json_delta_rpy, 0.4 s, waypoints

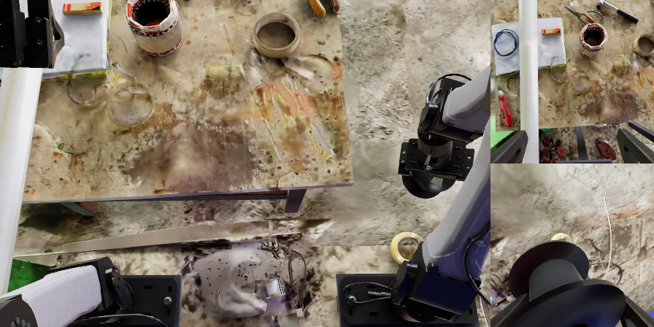R 256 -371 -149, -9 -34 -94, -25 -90 35, 85. L 272 266 321, 50 -1 -87, -3 -100 -1, 92. Camera -13 0 711, 32 3 -95, 0 -100 -3

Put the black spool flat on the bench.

{"right": {"position": {"x": 14.9, "y": 72.2, "z": 156.8}, "rotation": {"roll": 3.3, "pitch": 4.2, "yaw": 12.6}, "grip": 0.48}, "left": {"position": {"x": -0.1, "y": -0.1, "z": 0.1}}}
